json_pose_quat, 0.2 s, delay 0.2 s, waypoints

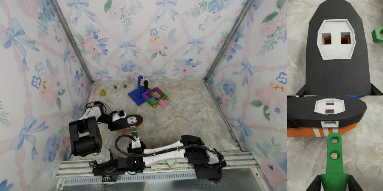R 115 144 93, 80 8 -59, 11 -99 2, 37. L 252 244 90, 10 -70 -70, -99 -13 -1, 74. Camera -123 113 859, 62 -3 -78, -5 -100 1
{"right": {"position": [0.115, 0.144, 0.093], "rotation": [0.017, -0.891, -0.052, -0.451], "gripper": 0.037}, "left": {"position": [0.252, 0.244, 0.090], "rotation": [0.252, 0.694, -0.608, 0.292], "gripper": 0.074}}

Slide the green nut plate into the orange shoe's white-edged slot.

{"right": {"position": [0.107, 0.154, 0.089], "rotation": [0.030, -0.886, -0.049, -0.460], "gripper": 0.000}, "left": {"position": [0.251, 0.243, 0.090], "rotation": [0.252, 0.695, -0.607, 0.291], "gripper": 0.033}}
